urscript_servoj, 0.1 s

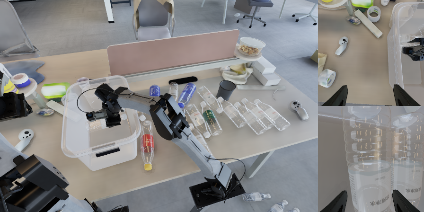R joints 40 145 128 -47 -5 -56, 444 164 49, 28 35 -89, 94 7 32, 69. L joints 35 92 116 -85 17 28, 305 387 340, 54 3 -84, 6 -100 0, 70. Camera -115 45 719, 65 -18 -74, -26 -97 0
servoj([0.6984, 2.5270, 2.2295, -0.8205, -0.0931, -0.9828]) # right
rq_move(63) # right
servoj([0.6181, 1.5977, 2.0184, -1.4882, 0.2979, 0.4822]) # left
rq_move(63) # left

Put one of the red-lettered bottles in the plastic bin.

servoj([0.6907, 2.5397, 2.2558, -0.8290, -0.0908, -0.9864]) # right
rq_move(61) # left
